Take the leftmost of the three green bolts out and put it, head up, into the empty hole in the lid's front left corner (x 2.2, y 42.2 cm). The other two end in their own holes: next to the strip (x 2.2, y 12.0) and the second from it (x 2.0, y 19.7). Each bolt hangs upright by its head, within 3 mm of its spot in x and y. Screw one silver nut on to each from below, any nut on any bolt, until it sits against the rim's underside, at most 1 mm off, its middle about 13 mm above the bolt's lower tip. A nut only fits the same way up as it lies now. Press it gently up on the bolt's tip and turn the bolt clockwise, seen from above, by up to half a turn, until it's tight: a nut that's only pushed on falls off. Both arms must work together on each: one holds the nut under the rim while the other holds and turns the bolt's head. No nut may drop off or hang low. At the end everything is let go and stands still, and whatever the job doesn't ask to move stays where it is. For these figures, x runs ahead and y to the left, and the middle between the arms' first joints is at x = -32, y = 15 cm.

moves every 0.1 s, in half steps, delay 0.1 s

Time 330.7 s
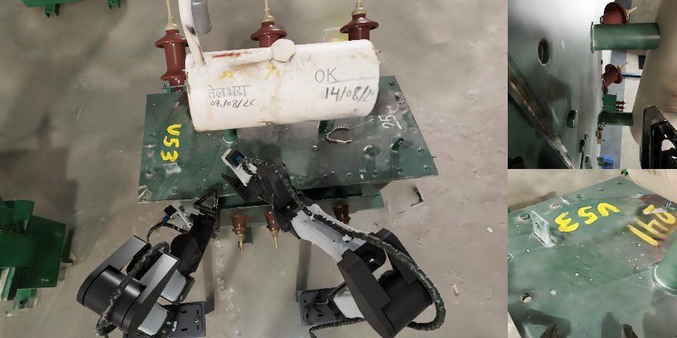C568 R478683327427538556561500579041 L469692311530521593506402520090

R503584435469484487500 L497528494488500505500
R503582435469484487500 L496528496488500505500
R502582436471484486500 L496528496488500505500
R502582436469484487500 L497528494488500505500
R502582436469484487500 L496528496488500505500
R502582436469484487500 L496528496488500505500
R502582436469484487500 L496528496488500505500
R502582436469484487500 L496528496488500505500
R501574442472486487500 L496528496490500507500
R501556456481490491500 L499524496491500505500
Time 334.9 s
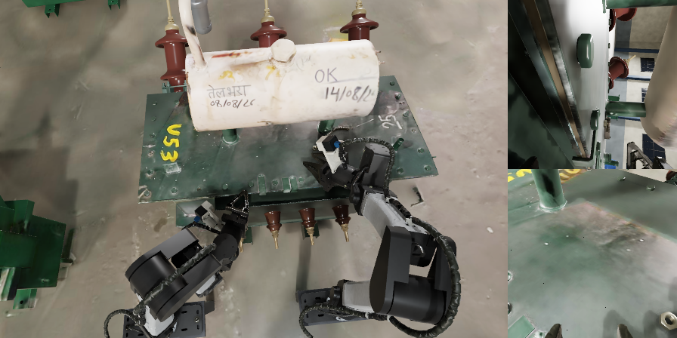C568 R536690338433540562571512569036 L489697312528522593507403521072

R525508534505498506500 L507510499
R518508529505496506500 L506510497
R517512528505498506500 L507508499
R516512526504498504500 L507508499
R512506522504498504500 L507508499
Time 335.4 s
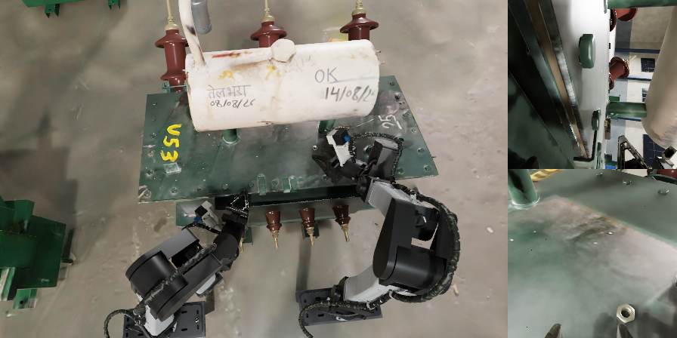C568 R542695345434538564573513567036 L489697312527523593507403522072

R509502522504496504500 L507508499
R509502519504498504500 L507508499
R508502517 L504508499
R506504513 L503508500
R508504515 L503508500
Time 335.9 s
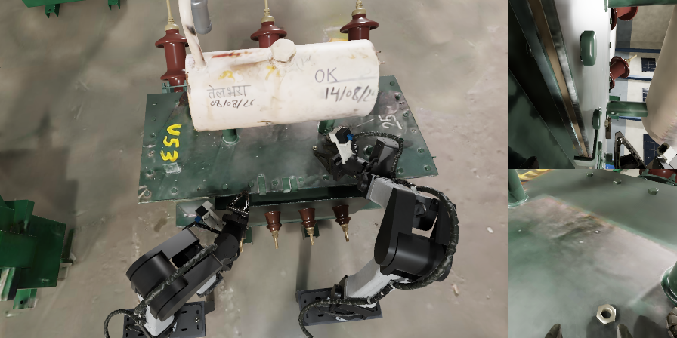C568 R545697348434537565573512567036 L489698312528523593507403522072

R505502512 L503506500
R501500507 L503506500
R498496504 L503506500
R497496503 L504506499
R497496503 L503506500
R497498503 L503506500
R497498503 L503504500
R497498503 L504504499
R497498503 L504504499
R497498503 L504504499
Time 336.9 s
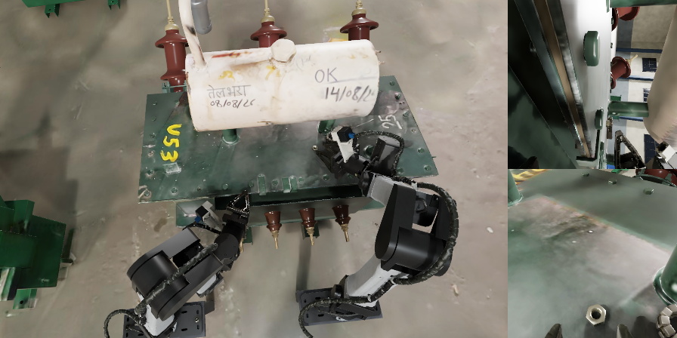C568 R546698349434536566573512567036 L489698312527523593507403522072

L503504500
L503504500
L503504500
L503504500
L503504500
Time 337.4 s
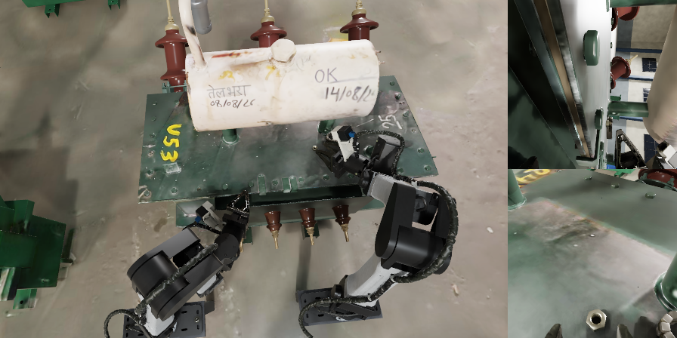C568 R545697350433535565572512568036 L489698312527523593507403522072

L501504499
L501504499
hold
hold
hold
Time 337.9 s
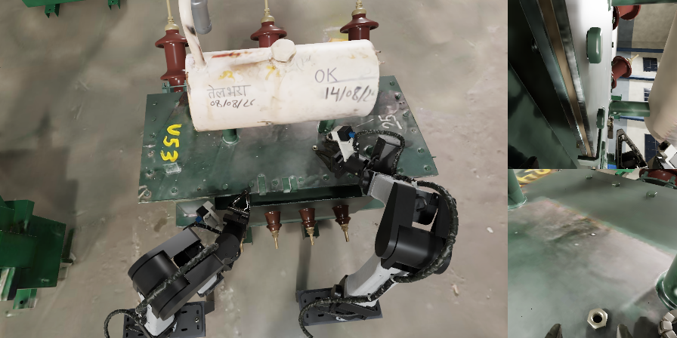C568 R545697349432535565572513568036 L489698312528524593508403522072

R498504504499504499500
R497508508496506496500
R494512511495508491500
R495516515493512490500
R491516517493512490500
R492514515495512491500
R495514515495512488500
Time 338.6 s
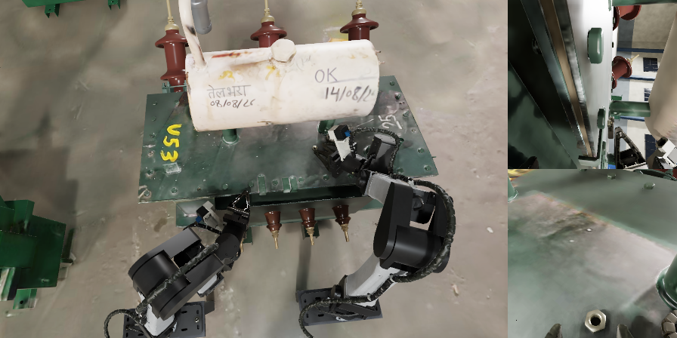C568 R544699351436540566575513565036 L489698312528524593508403523072

R496514517495514488500
R494516517495514488500
R497512514496512490500
R498514513496512487500
R498516513496512487500
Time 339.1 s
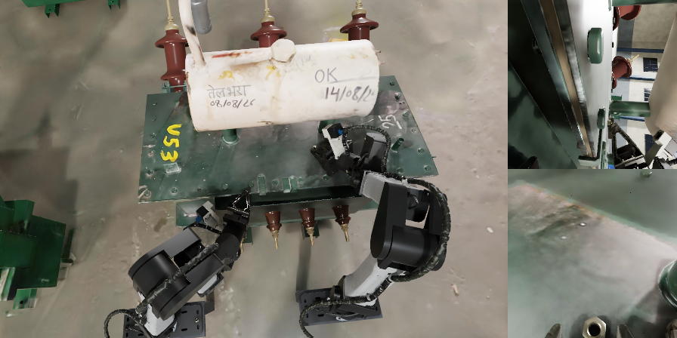C568 R543702352441545567578511561036 L489698312527524593508403523072

R498512510496510490500
R500516508495510488500
R503518506494512487500
R501522504492512485500
R500524503491512487500
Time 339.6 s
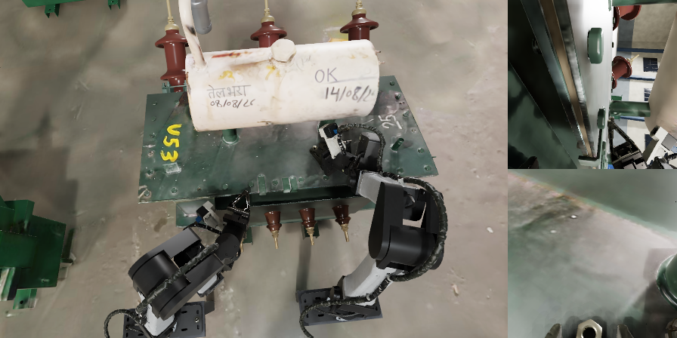C568 R543704353447550568581507558036 L489698312527524593508403523072

R501526499489512488500
R500500500500500500500
R500500500500500500500
hold
hold
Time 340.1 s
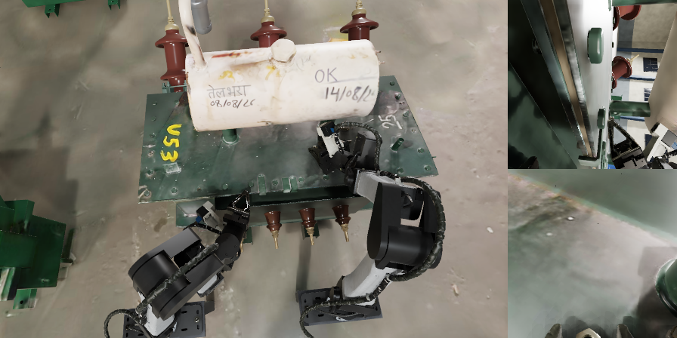C568 R543704354449551569582505557036 L489698312527524593508403523072

R499502496499498501495
R502500493500496503495
R502500493500496503490
R502500496500498500490
R500500497500498500490
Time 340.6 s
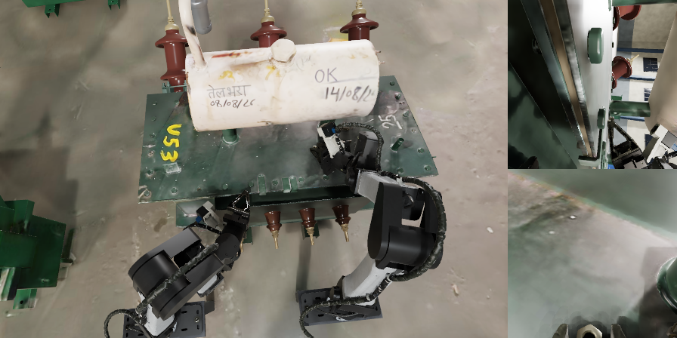C568 R543704354447551568581506558026 L489698312527524593508403523072

R499500499500498500490
R499500499500500500490
R499500499500500500492
R500500500500500500492
R499500499500500500495
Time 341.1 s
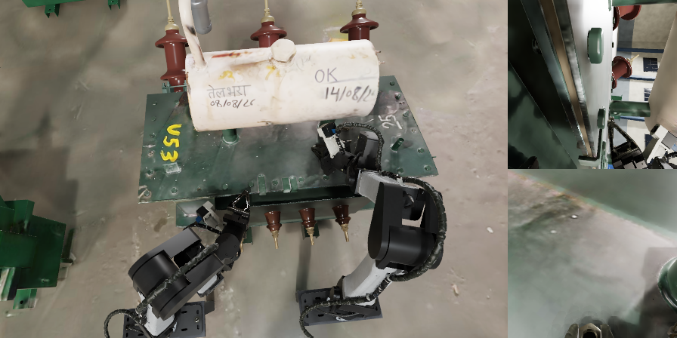C568 R543704353447551568581506559015 L489698312527524593508403523072

R491466476498488504495
R484432453500476508505
R472426428499470511500
R463422418504468513500
R454440414504468513500
